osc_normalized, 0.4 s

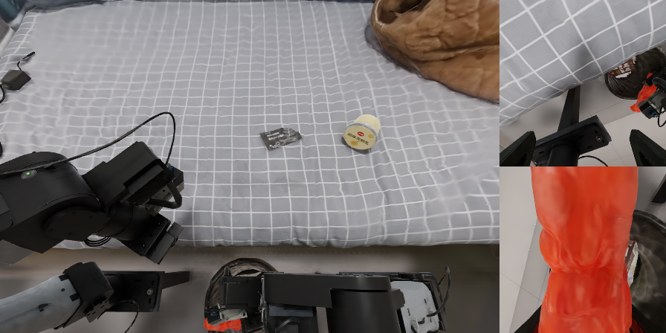R -72 21 406, -44 28 -85, 88 31 -35, 60. L 118 193 670, 0 0 -100, -49 -87 0, 91. Camera 57 -3 1113, 41 1 -91, 0 -100 -1

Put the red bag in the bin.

[-0.036, 0.029, -0.359, 0.000, 0.000, 0.000, -0.16, 0.000, 0.000, 0.000, 0.000, 0.000, 0.000, -0.99]
